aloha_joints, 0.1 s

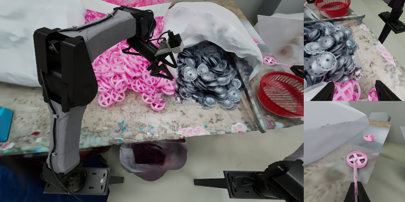R joints -50 168 148 -32 -75 -53, 513 -670 48, 85 49 -20, 50 -86 4, 5. L joints -25 130 121 -70 56 77, 367 -18 162, -27 -78 -56, -95 32 1, 65. Camera 6 52 522, 53 1 -85, 2 -100 0
[-0.440, 2.273, 2.113, -1.221, 0.981, 1.342, 0.71, -0.875, 2.924, 2.592, -0.564, -1.307, -0.932, 0.06]

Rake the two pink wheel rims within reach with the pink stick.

[-0.440, 2.273, 2.113, -1.221, 0.981, 1.342, 0.72, -0.922, 2.907, 2.551, -0.790, -1.405, -1.132, 0.00]
